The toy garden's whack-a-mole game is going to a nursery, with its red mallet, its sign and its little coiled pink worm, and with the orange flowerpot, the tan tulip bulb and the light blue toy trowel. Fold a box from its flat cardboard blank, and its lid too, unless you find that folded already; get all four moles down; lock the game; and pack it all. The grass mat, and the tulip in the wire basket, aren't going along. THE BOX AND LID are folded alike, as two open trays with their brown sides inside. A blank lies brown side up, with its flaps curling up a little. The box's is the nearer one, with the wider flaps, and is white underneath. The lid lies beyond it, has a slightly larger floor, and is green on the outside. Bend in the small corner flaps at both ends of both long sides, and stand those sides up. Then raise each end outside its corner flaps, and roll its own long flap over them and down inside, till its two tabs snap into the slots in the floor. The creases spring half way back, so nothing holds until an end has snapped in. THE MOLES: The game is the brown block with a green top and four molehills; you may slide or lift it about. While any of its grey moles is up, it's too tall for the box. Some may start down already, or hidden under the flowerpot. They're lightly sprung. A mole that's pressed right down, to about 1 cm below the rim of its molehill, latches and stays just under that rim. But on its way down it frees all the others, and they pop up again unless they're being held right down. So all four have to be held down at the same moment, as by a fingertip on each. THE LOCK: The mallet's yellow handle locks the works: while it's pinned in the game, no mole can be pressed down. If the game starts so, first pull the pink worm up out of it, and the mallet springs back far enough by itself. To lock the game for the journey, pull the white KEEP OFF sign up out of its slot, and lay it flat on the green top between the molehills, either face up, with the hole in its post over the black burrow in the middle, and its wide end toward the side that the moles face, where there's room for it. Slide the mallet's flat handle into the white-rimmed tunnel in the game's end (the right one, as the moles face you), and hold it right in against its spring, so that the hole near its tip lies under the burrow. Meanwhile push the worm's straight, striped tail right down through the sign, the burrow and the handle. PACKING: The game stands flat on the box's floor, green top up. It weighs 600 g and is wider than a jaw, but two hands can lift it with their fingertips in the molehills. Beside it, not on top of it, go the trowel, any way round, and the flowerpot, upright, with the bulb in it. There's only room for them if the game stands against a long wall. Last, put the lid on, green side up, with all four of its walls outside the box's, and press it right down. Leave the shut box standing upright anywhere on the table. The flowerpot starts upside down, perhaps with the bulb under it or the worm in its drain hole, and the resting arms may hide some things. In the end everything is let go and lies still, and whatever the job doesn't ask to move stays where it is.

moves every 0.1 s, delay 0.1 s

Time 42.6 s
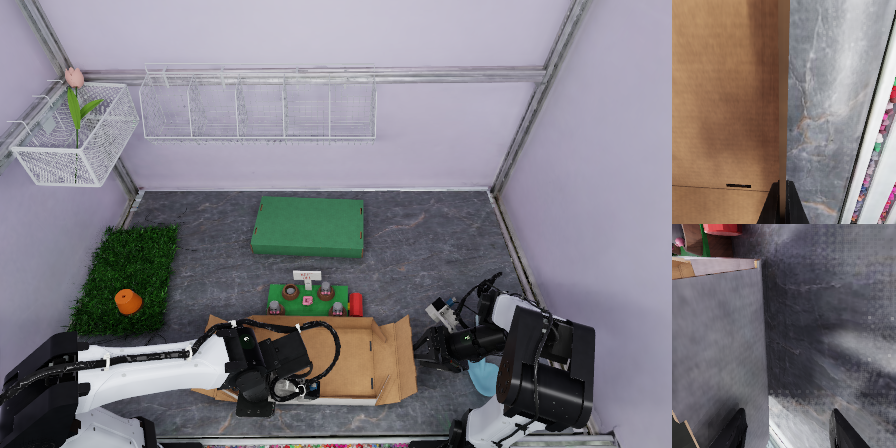C549 R541705332419559502559581498054 L463705312499600507498507400002

R465495498500501516500 L502522500498498499498
R471491499499502508500 L502522500498498499498
R478488500498503502500 L502522500498498499498
R480487499498503499500 L502523500498498500498
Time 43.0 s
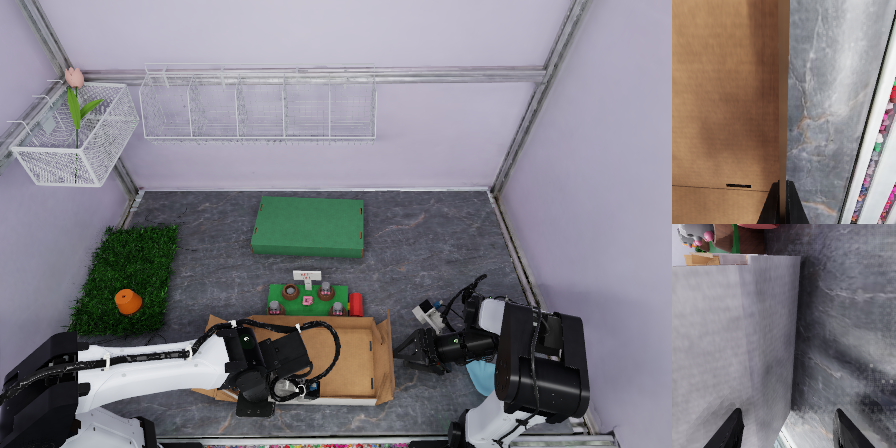C549 R532704332415553502553585502057 L463705312499600507498507400002

R477487498496504494494 L502523500498498500498
R473488496494504490494 L502523500498498500498
R473493496493504489494 L502522500498498499498
R478500498492505490500 L502522500498498499498
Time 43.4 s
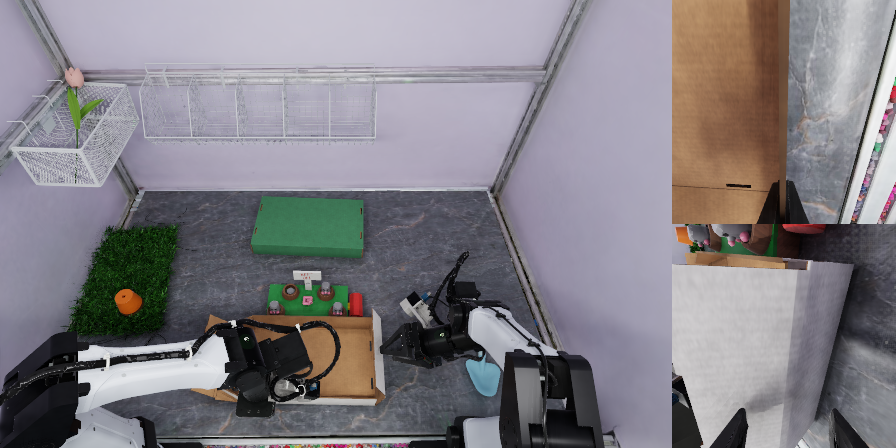C549 R524697332420560502560580505051 L463705312499600507498507400002

R484505502492507492500 L502522500498498500498
R491506503494506494500 L502523500498498500498
R492503504497505496500 L502523500498498500498
R492502505498504496500 L502522500498498499498
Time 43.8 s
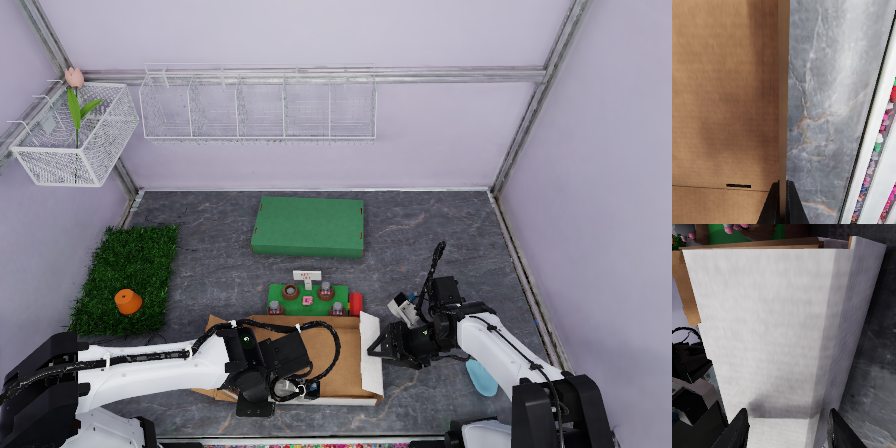C549 R520697331425566500566575497050 L463705312499600507498507400002

R490501505500502496500 L502522500498498499498
R489500505500501497500 L502522500498498500498
R489499505501501498500 L502523500498498500498
R488498505501501498500 L502523500498498500498
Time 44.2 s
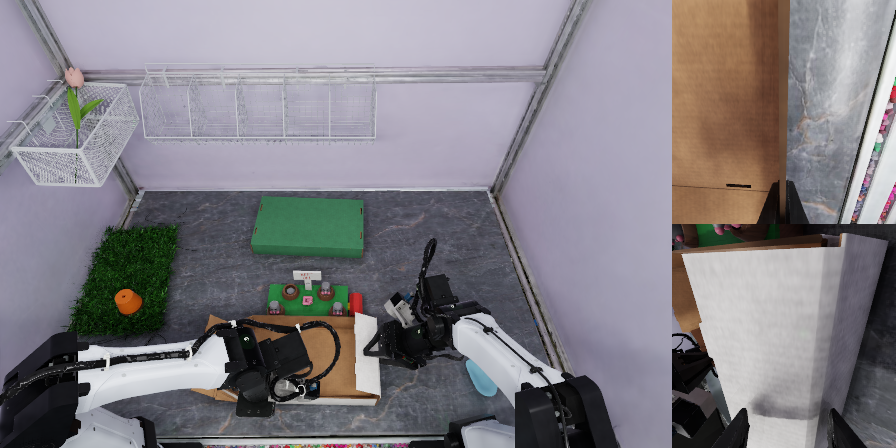C549 R518698331428570500570572495050 L463705312499600507498507400002

R490498505 L502522500498498499498
R492498505 L502522500498498499498
R494498505 L502522500498498500498
R494498504502500502500 L502523500498498500498
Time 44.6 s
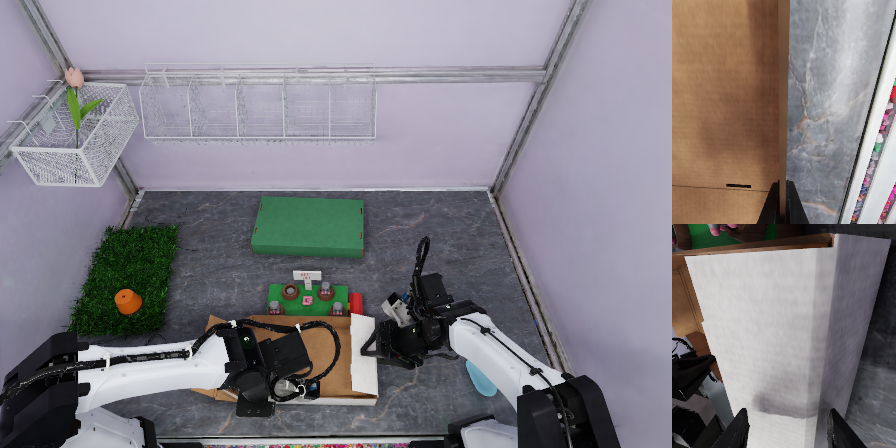C549 R517698331430572500572570494050 L463705312499600507498507400002

R494498504503499502500 L502523500498498500498
R493498504503499502500 L502522500498498499498
R494498504503499503500 L502522500498498499498
R494498504503499503500 L502522500498498500498
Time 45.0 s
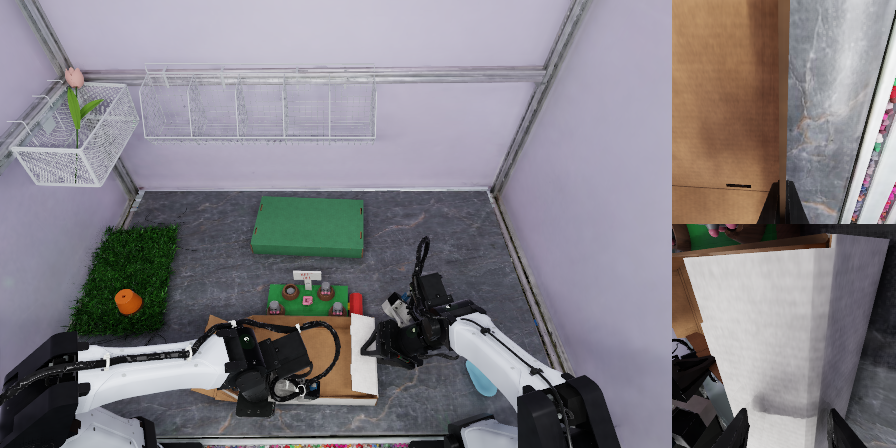C549 R517698331431572500572569493050 L463705312499600507498507400002

R494498504503499503500 L502523500498498500498
R493498504503499503500 L502523500498498500498
R494498504503499503500 L502522500498498499498
R494498504503499503500 L502522500498498499498
R494498504503499503500 L502522500498498499498
R494498504503499503500 L502523500498498500498
R494498504503499503500 L502523500498498500498
R494498504503499503500 L502523500498498500498
R494498504503499503500 L502522500498498500498
R494498503503498503500 L502522500
R495498502502498503500 L502522500
R495498501502498503500 L502522500
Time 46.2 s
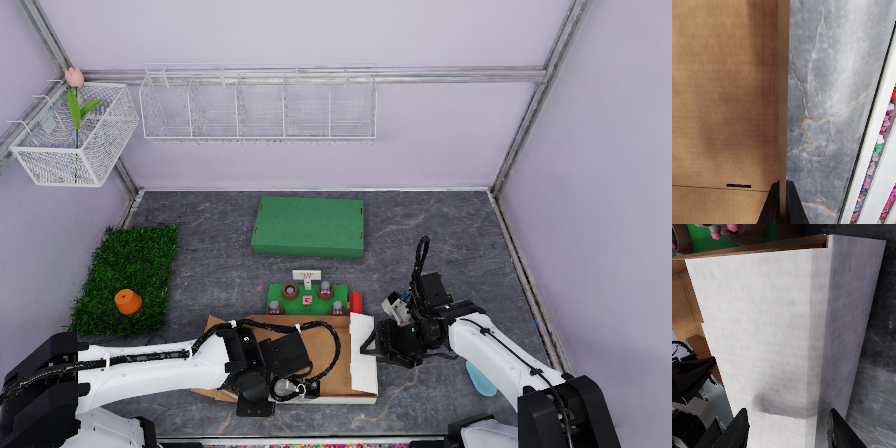C549 R517698332431572501572569494050 L463705312499600507499507400002

R495498501502498503500 L502522500
R494500501501498494500 L502522500
R494501501501498486500 L502522500
R494503501500498479500 L502522500
R494504501499500476500 L502522500
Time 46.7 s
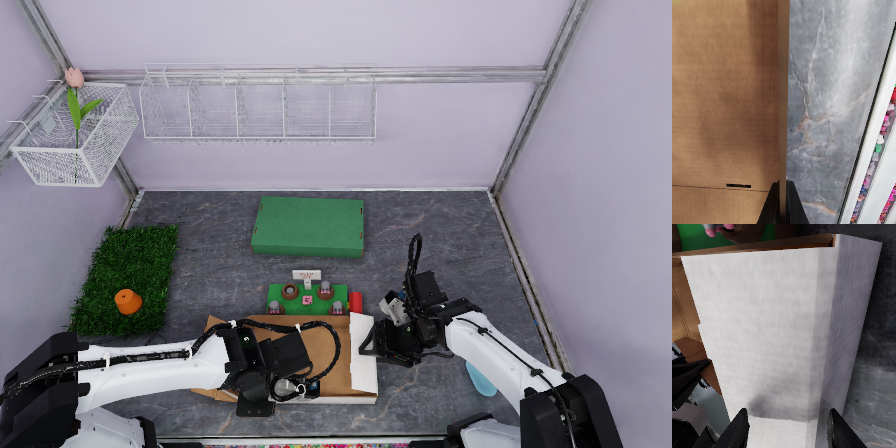C549 R517699332440580501580560497050 L463705312499600507499507400002

R495504502498501476500 L502522500
R496504502498502475500 L502522500
R498505502498502476500 L502522500
R499507502498502477500 L502521500
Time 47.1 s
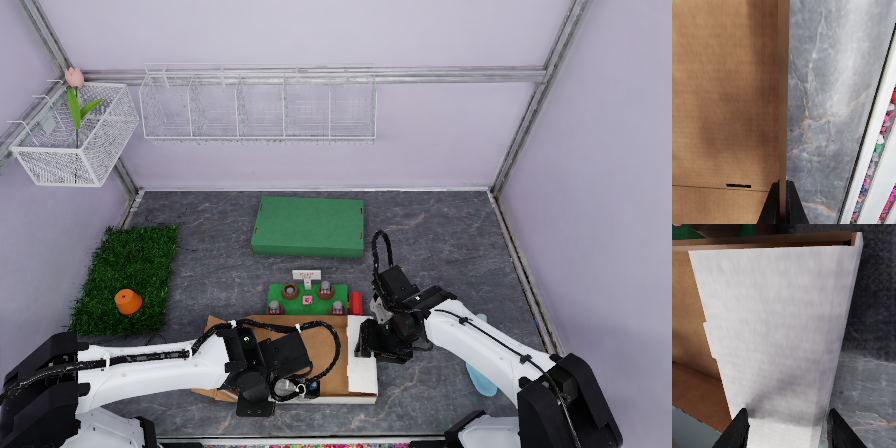C549 R516700332462592500592538498050 L463705312499600507499507400002

R500507502499503478500 L502521500
R501508502499503478500 L502522500
R502509502499503477500 L502522500
R503510502499503477500 L502522500
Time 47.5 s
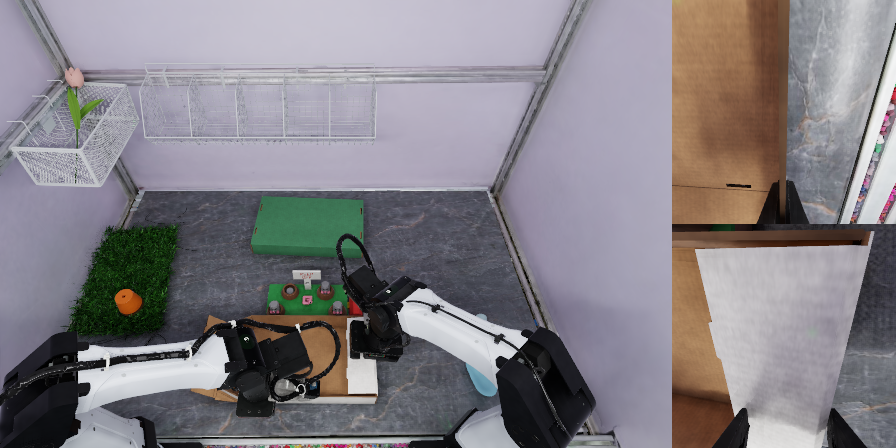C549 R516701332487599499599513498050 L463705312499600507499507400002

R505513502500502483493 L502522500
R507515502500502490493 L502522500
R508518502500502495490 L502522500
R508521502500502497493 L502521500
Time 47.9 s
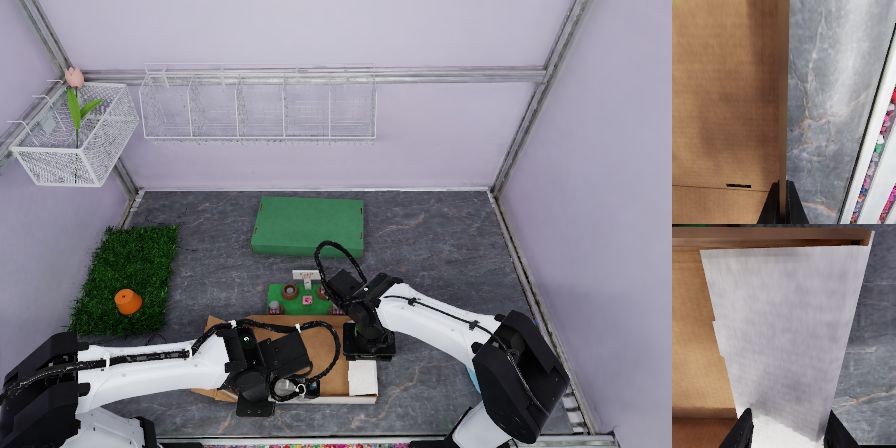C549 R517703332499600499600501498042 L463705312499600507499507400002

R508523501500502497490 L502521500
R508523501499502498492 L502522500
R507522501499501498489 L502522499
R507522500498501498493 L502522500
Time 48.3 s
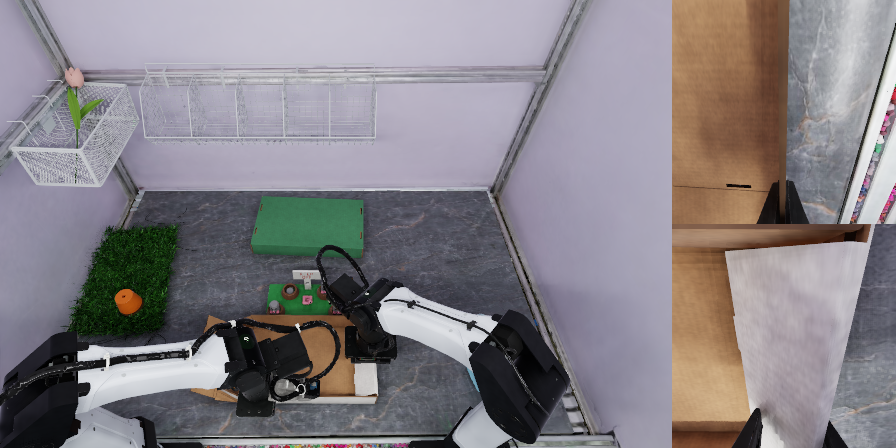C549 R518706332500600500600500498030 L463705312499600507499507400002

R509519500498501498483 L502522500
R510517500498501499485 L502522499
R509514500499501499490 L502522500
R508512500499500499485 L502522500
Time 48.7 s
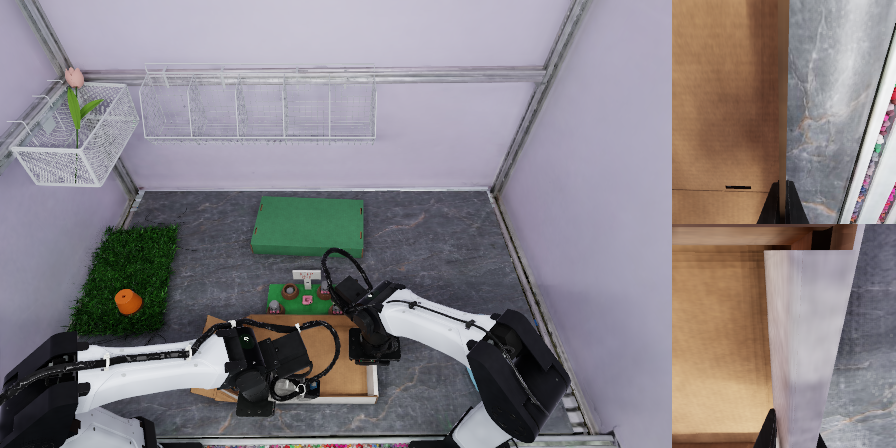C549 R520708332501600499600499497015 L463705312499600507499507400002

R510512500499500499485 L502522500
R509511500499501500492 L502522500
R508511500499502499492 L502521500
R508511500499502498492 L502521500
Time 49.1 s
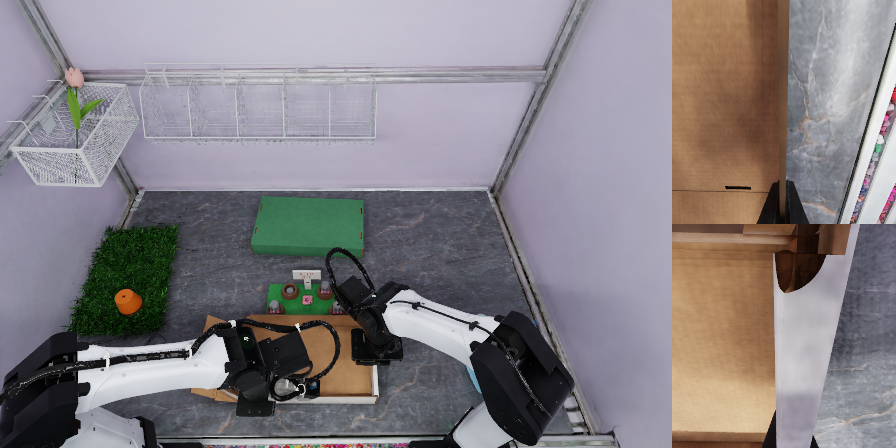C549 R521709332499600499600501499008 L463705312499600507499507400002

R508511500499502497492 L502522500
R508511500499502497492 L502522500
R508511500499502497492 L502522500
R508511500499502497492 L502521500
R508511500499502497492 L502521500
R508511500499502497492 L502522500
R508511500499502497492 L502522500
R508511500499502497492 L502522500
R508511500499502497492 L502521500
R508511500499502497492 L502521500
R507513500499502497492 L502516500
R505514500499502497492 L501511500
R504515500499502497492 L501507500
R503516499499502497492 L500502500
R504516500499503497492 L500503500498499500514
R504516501499503497492 L500503500498499500509
R505515501499503497492 L500503500498499500506
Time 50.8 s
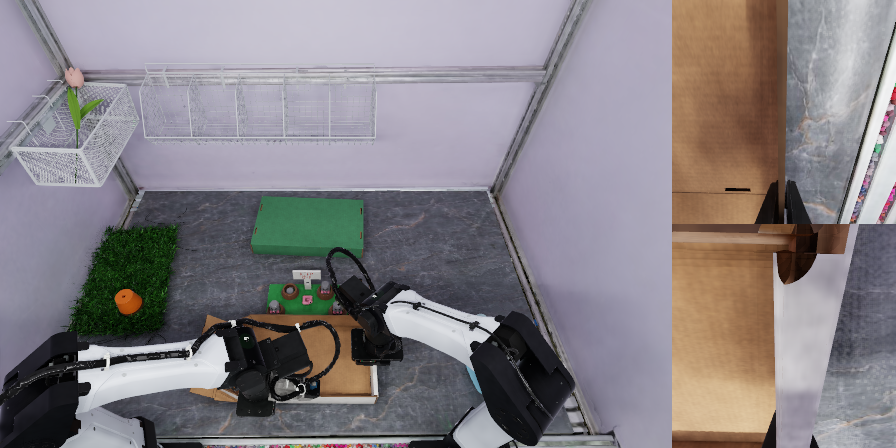C549 R520709332499600499600501499008 L464705312499600506500506400013

R505515500499503497492
R505514500499503497492
R506514500499503497492
R506514500499503497492
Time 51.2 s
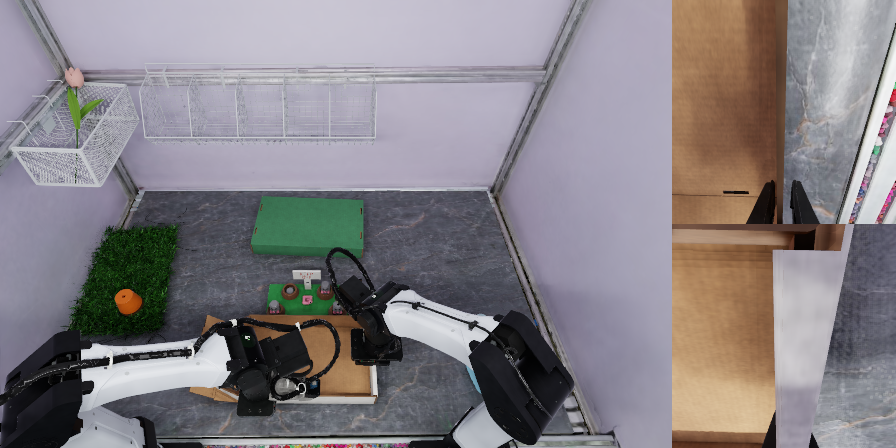C549 R520709332499600498600501499008 L464706312499600505501505400011

R506514500500503497492 L500500500500500500510
R506514500500503497492 L499500500500500500511
R506514500500503497492 L499500500500500500506
R506514500499503497492
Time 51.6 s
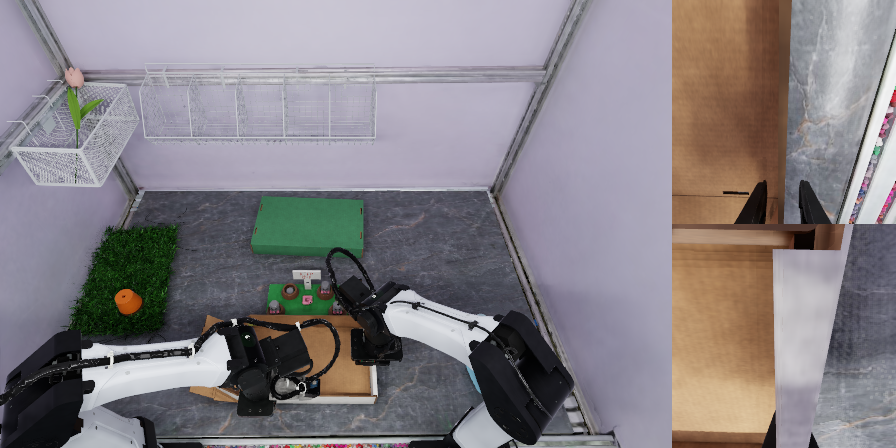C549 R520709332499600499600501499008 L464706312499600505501505400021

R506514500499503497492
R506514500499503497492
R506514500500503497492 L500488500
R506514501500503496492 L500477500
R506514501500503496492 L501465500
R506514500499503497492 L502457501
R506514500499503497492 L497464503501493498500
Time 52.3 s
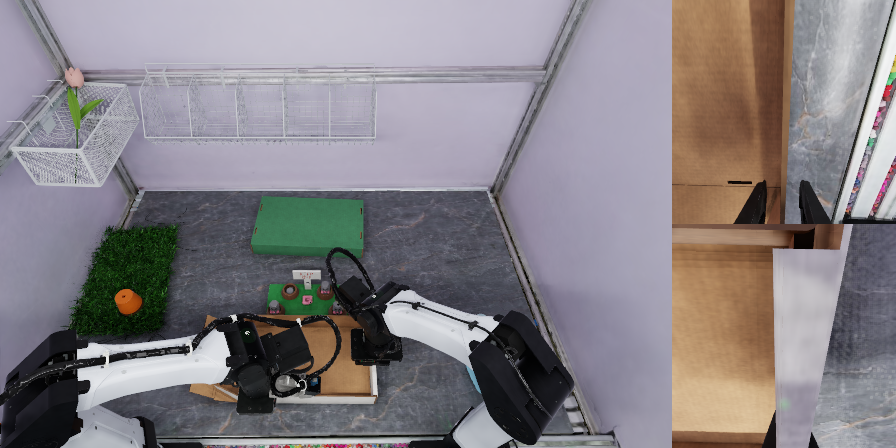C549 R520709332499600499600501499008 L465700313499600505501505400021

R506514500499503497492 L492475504501486499500
R506514500499503497492 L487485506500479500500
R506514500500503497492 L489487508500476499500
R506514500500503497492 L491486509501474498494
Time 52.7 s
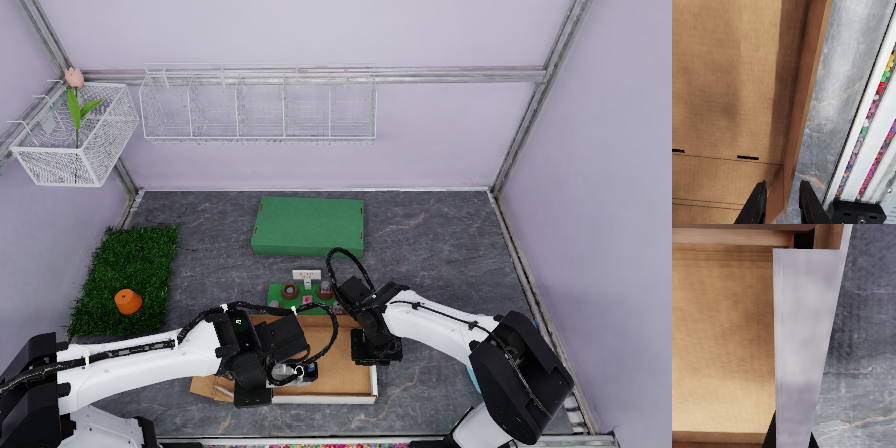C549 R520709332499600499600501499008 L462696314498600504516505401021

R506514500500503497492 L493484510502474496494
R506514500499503497492 L494483510502474496495
R506514500499503497492 L494483510503474496500
R506514500499503497492 L494484510503473496500
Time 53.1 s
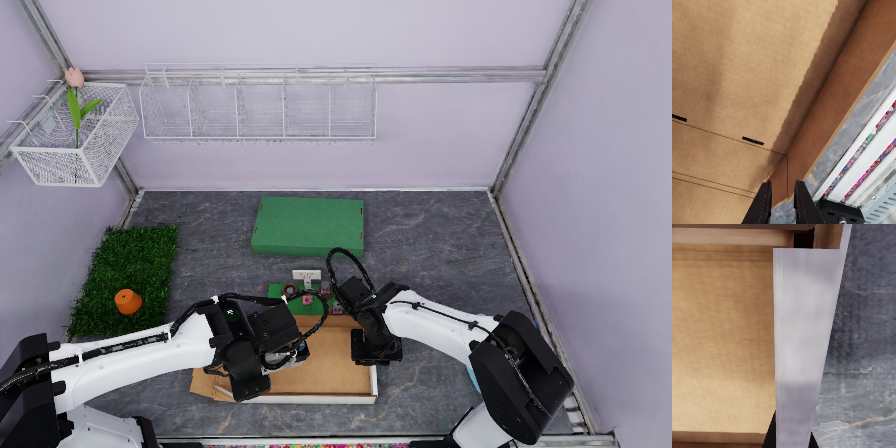C549 R520709332499600499600501499008 L459695317498600504541505409014

R506514500500503497492 L494484510503473496500
R506514500500503496492 L493484511503473496500
R506514500500503496492 L493484512503473496500
R506514500499503497492 L493484512503473496495
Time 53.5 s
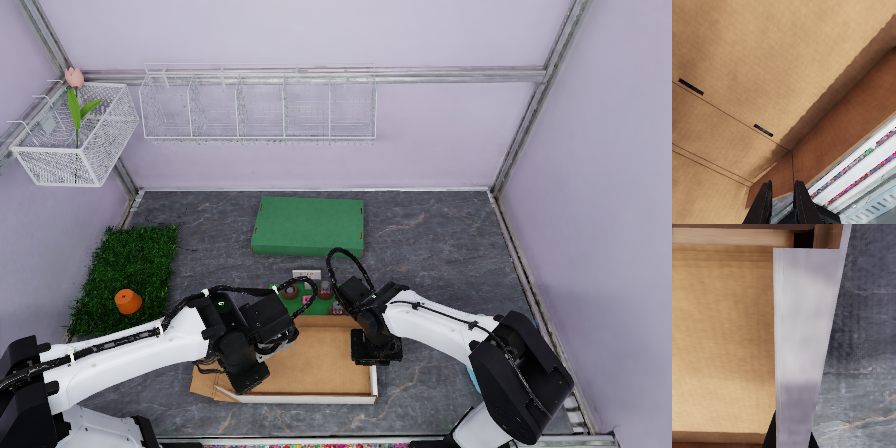C549 R520709332499600499600501499008 L456693320498600505563505423014

R506514500499503497492 L494484511503474496495
R506514500499503497492 L494486511503474497500
R506514500499503497492 L494488510503475497500
R506514500499503497492 L494490511503475497500
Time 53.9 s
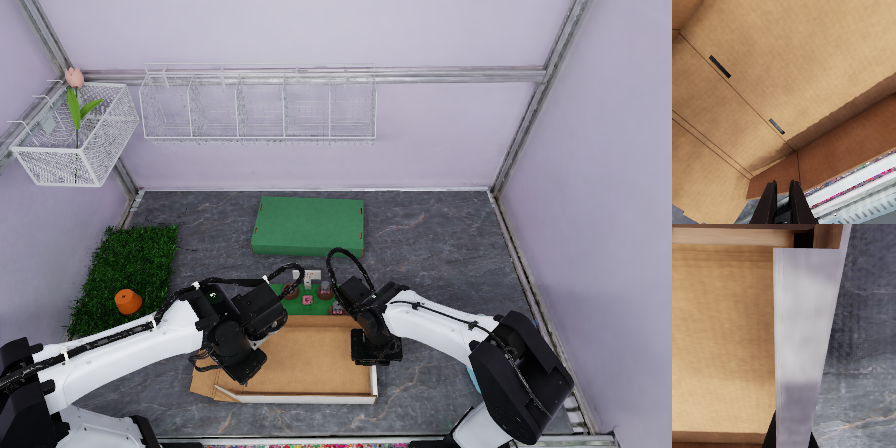C549 R520709332499600499600501499008 L454692323498600505581504441009

R506514500500503497492 L493491511503475497500
R506514501500503496492 L493492511503475497500
R506514500500503496492 L494493511503475497500
R506514500499503497492 L494494510504476497500
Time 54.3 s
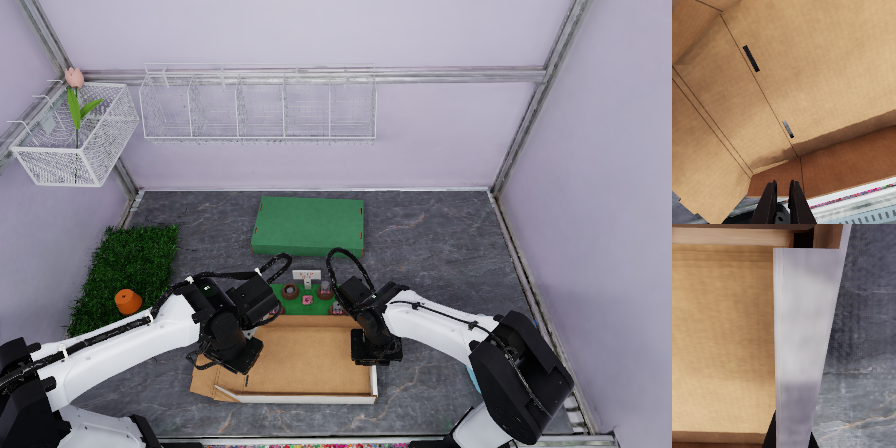C549 R520709332499600499600501499008 L451692326498600505593503462009

R506514500499503497492 L495494510504478497500
R506514500499503497492 L495495508504482497500
R506514500499503497492 L495495508503482498492
R506514500499503497492 L494496508503482498492
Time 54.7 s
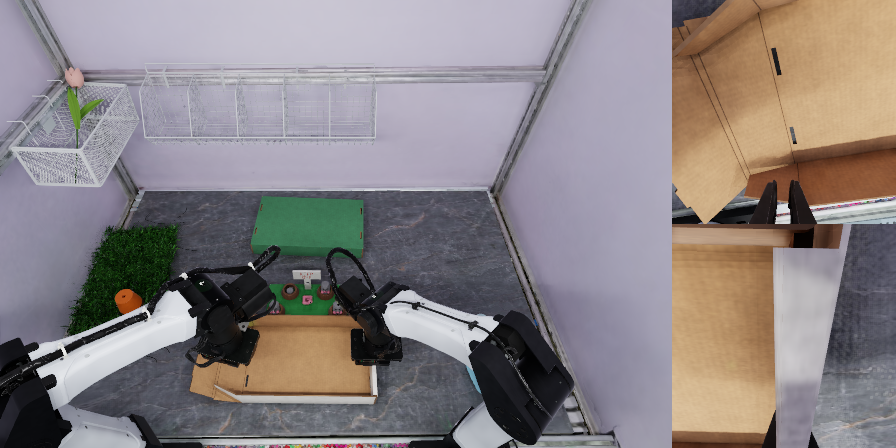C549 R520709332499600499600501499008 L450692328499600505598502481001

R506514500500503497492 L494496507503483498500
R506514500500503496492 L496496506503488499500
R506514500500503496492 L498496503503493499500
R506514500499503497492 L499496502502497500500
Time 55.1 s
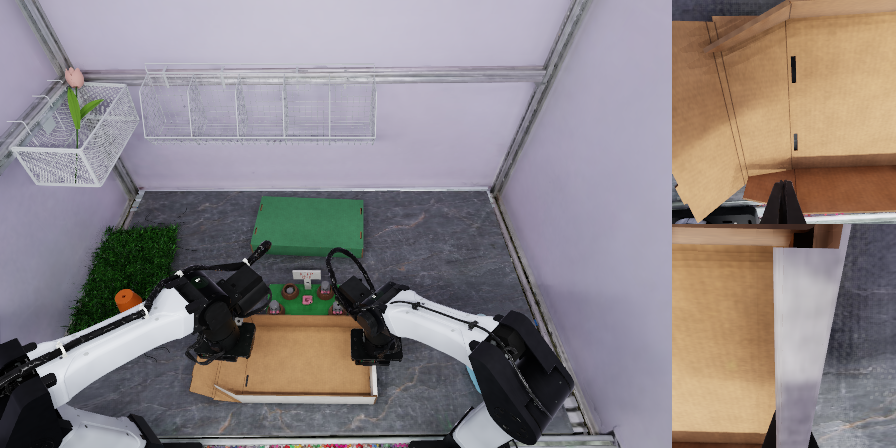C549 R520709332499600499600501499008 L448692330499600506600501494000

R506514500499503497492 L499496502502498500500
R506514500499502497492 L499496501
R506514500499502497492 L499496501
R506514500499502497492 L499496501
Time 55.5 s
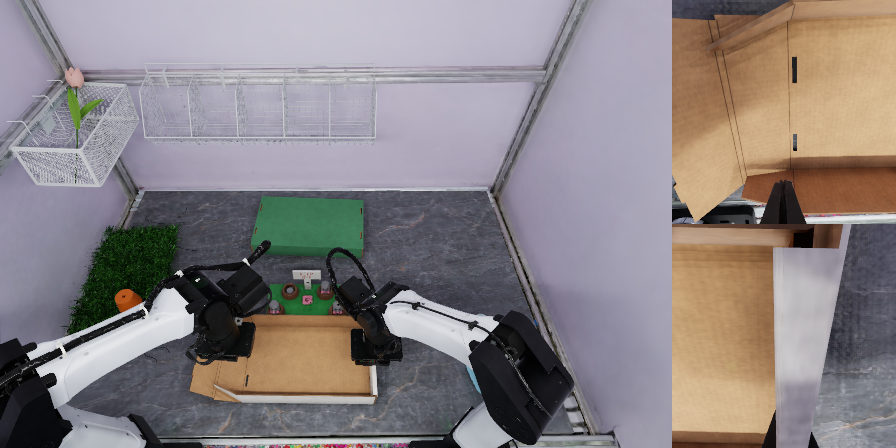C549 R520709332499600499600501499008 L448692330499600506600501495000

R506514500500502497492 L499496502
R506514501500502496492 L499496502
R506514501500502496492 L499496501
R506514500499503497492 L499496501
R506514500499503497492 L499496501
R506514500499502497492 L499496501
R506514500499502497492 L499496502
R506514500499502497492 L499496501
R506514500500502496492 L499497501
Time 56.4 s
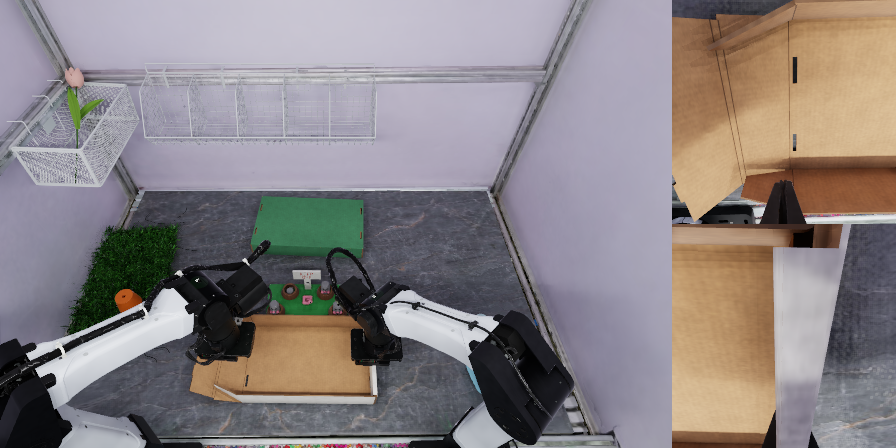C549 R520709332499600499600501499008 L448692330500600506600501496000

R506514500500502496492 L499497502
R506514500500503496492 L499497502
R506514500499503497492 L499497501
R506514500499502497492 L499497501
R506514500499502497492 L499497502
R506514500499502497492 L499498502
R506514500499502497492 L499497502
R506514500500502497492 L499497502
R506514500500502496492 L499497501
R506515500500502496492 L496500487500500500500
R506516500499502497492 L494502472499499500500
R506516500499502497492 L493503471
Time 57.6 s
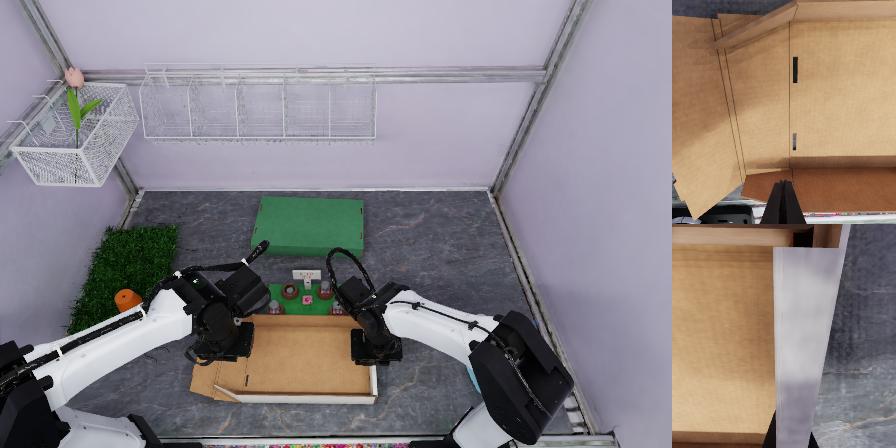C549 R520709332498600499600501499008 L448692327500600507600500497000

R506517500499502497492 L493504465497499501500
R506518500499502497492 L492506462495497501500
R506518500500502497492 L492506465495498502500
R506519500500502496492 L491506462494497501500
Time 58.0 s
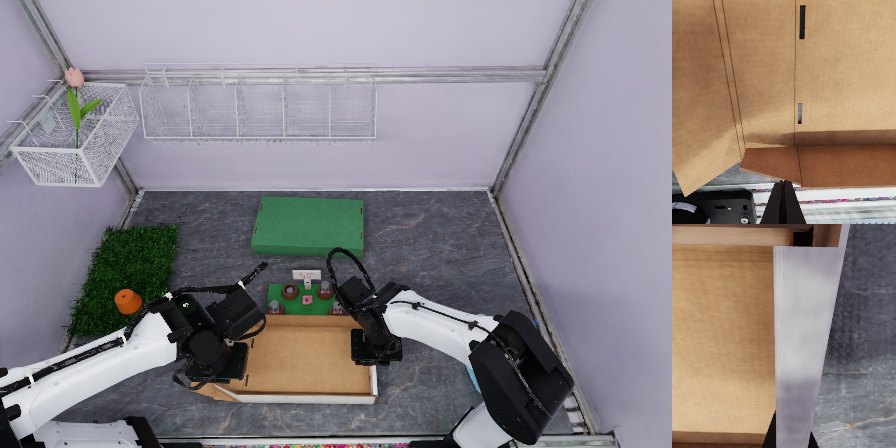C549 R520709332498600499600502499008 L446693317501600505600500496000

R506520500499502496492 L491506460494496501500
R506519500499502496492 L491506464495497502500
R506519499499502496492 L492513477496497502500
R506519499499502496492 L494522490497496502500
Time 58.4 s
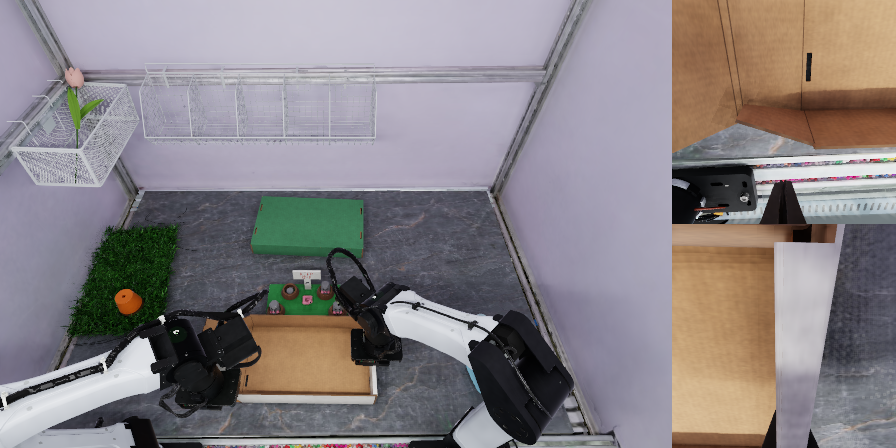C549 R520710332498600499600502499008 L445695307501600502600499496000

R506519499499502496492 L496530495498497502500
R506519499499502496492 L500531499
R506519500499502496492 L504521511
R506519499499502496492 L505511522
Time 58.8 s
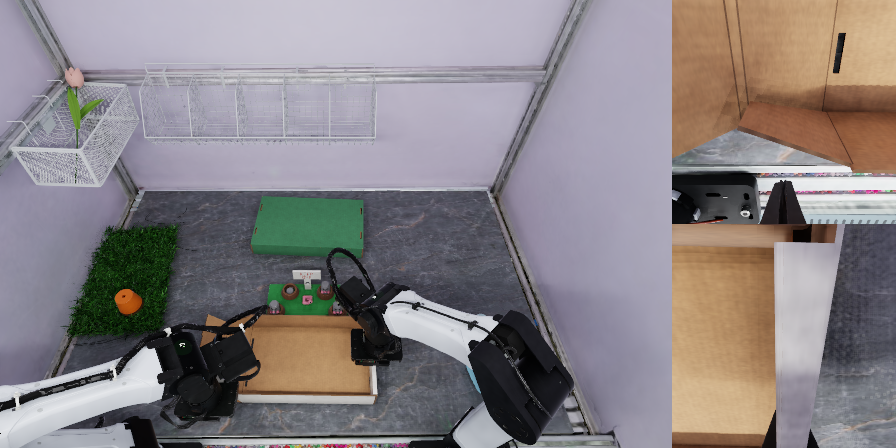C549 R520710332498600499600502499008 L442704305498600499600502499000

R506519499499502496492 L505504532
R506519499499502496492 L505500536501503499500
R506519500499502496492 L507497538501505498500
R506519499499502496492 L507496539501506498500
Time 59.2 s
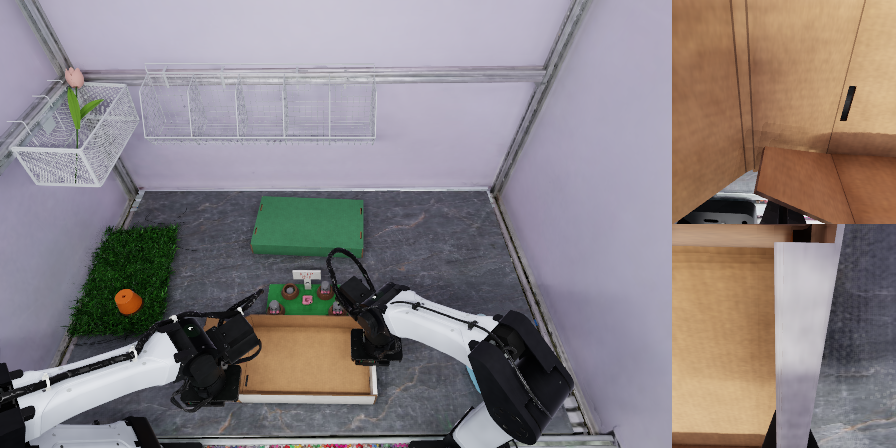C549 R520710332498600499600502499008 L442706314497600498600503504000

R506519499499502496492 L507497540502506498500
R506519499499502496492 L506497540502506498500
R506519500499502496492 L506488540502505498500
R506519499499502496492 L505479540501505499500
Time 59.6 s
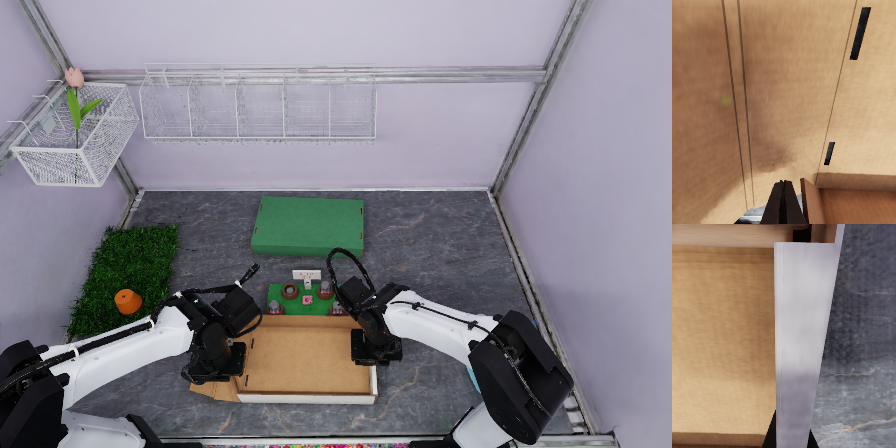C549 R520710332498600499600502499008 L443705326499600499600501503000

R506519499499502496492 L504481528501505499500
R506519499499502496492 L501480524499505500500
R506519499499502496492 L497480521497504502500
R506519500499502496492 L497484518497503502500
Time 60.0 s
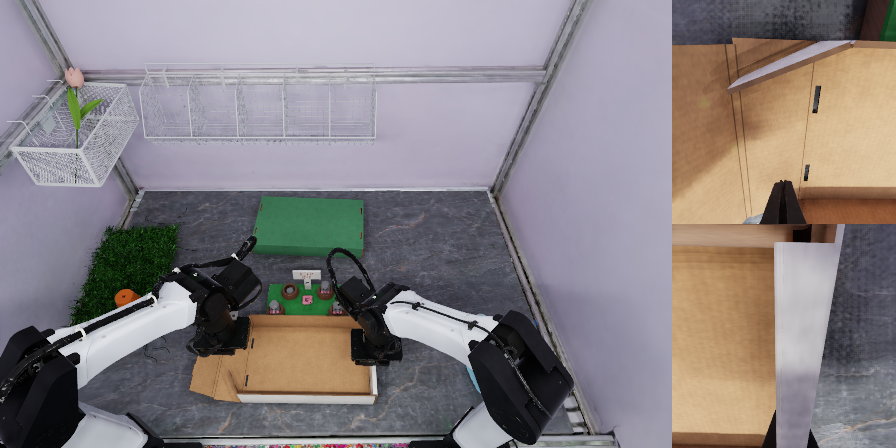C549 R520710332498600499600502499008 L444698337501600501600499502000

R506519500499502496492 L499490525497503502500
R506519499499502496492 L497498528496503502500
R506519499499502496492 L498501525497503502500
R506519499499502496492 L498501530498503501500
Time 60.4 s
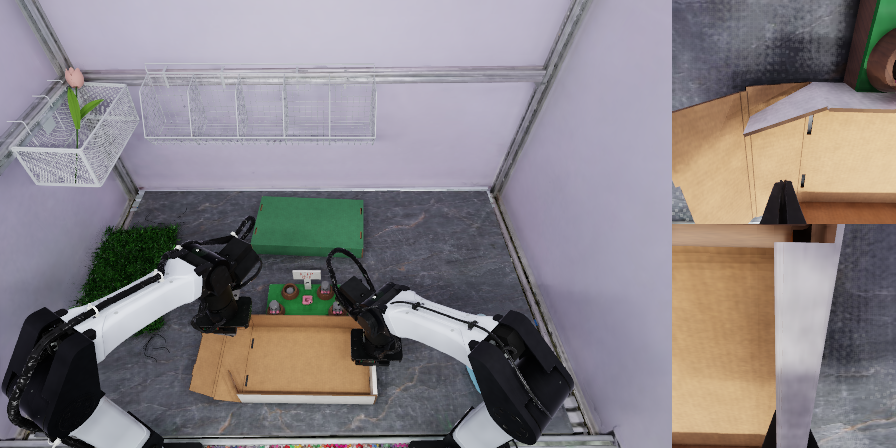C549 R520710332498600499600502499008 L444696347500600500600500502000

R506519499499502496492 L500499533499504501500
R506519499499502496492 L501499531499503500500
R506519500499502496492 L500501533499503501500
R506519500499503496492 L499501534498503501500
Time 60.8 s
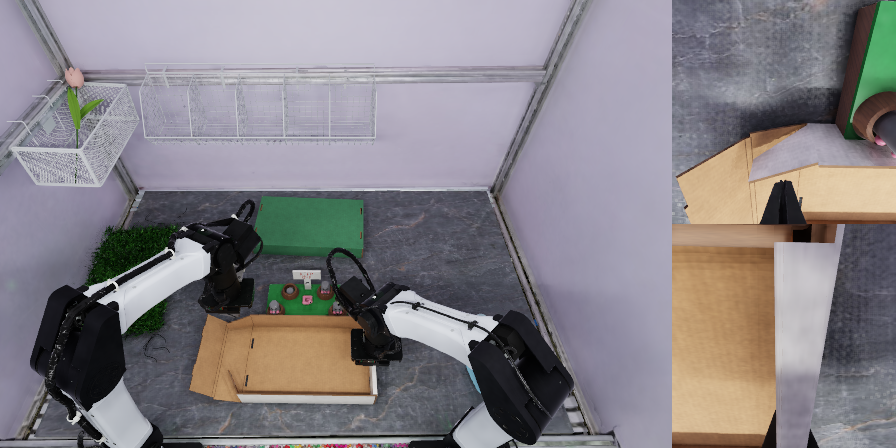C549 R520710332498600499600502499008 L444695356500600501600500501000

R506519499499502496492 L500500530498503501500
R506519499499502496492 L498511518498502501500
R506519499499502496492 L497521503497503501500
R506519500499502496492 L498529500497503501500
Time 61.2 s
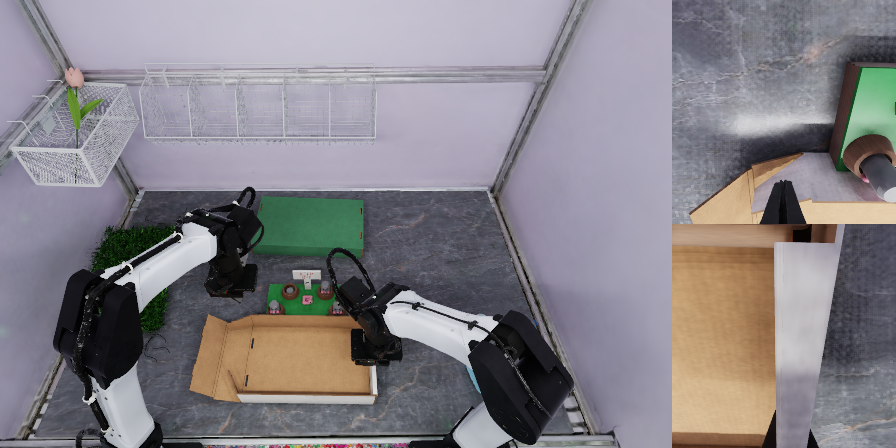C549 R520710332498600499600502499008 L445696364500600501600500501000

R506519499499502496492 L499536501497502501500
R506519499499502496492 L500528497
R506519499499502496492 L500518493
R506519500499502496492 L501509488
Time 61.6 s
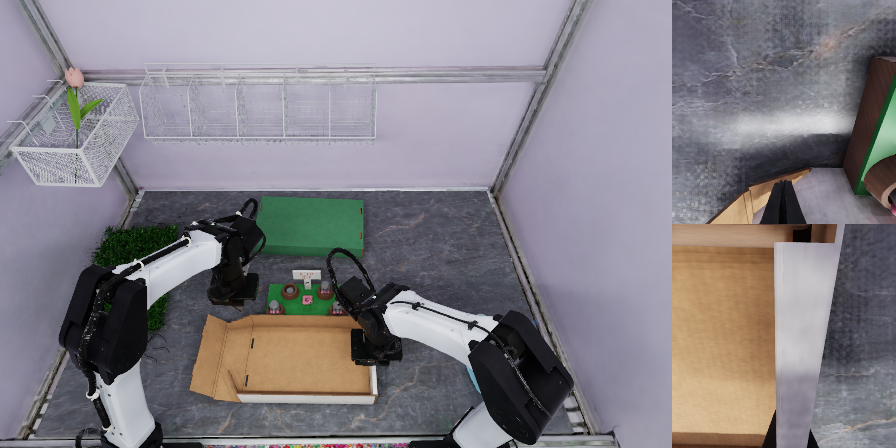C549 R520710332498600499600502499008 L444704362499600498600501500000

R506519500499502496492 L502503486
R506519499499502496492 L502497480
R506519499499502496492 L504494474503501498500
R506519500499502496492 L504495468503501499500
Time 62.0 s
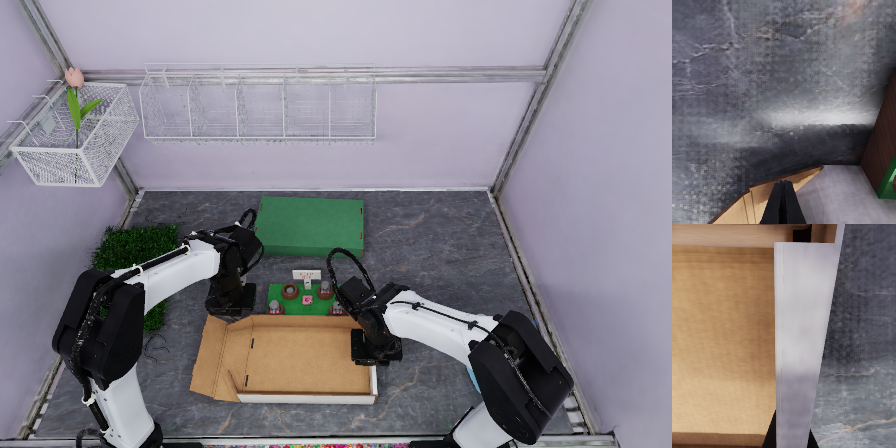C549 R520710332498600499600502499008 L443706356499600498600501500000

R506519499499502496492 L504497466
R506519500499502496492 L503499466
R506519499499502496492 L502500467
R506519499499502496492 L495488473
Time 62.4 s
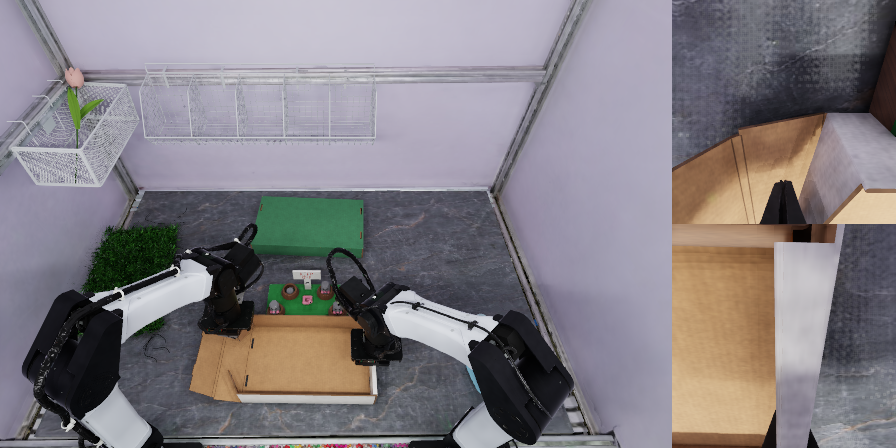C549 R520710332498600499600502499008 L443705344499600498600501498000

R506519499499502496492 L490479481
R506519499499502496492 L487473487
R506519499499503496492 L489482488
R506519500499502496492 L488485488497500501500
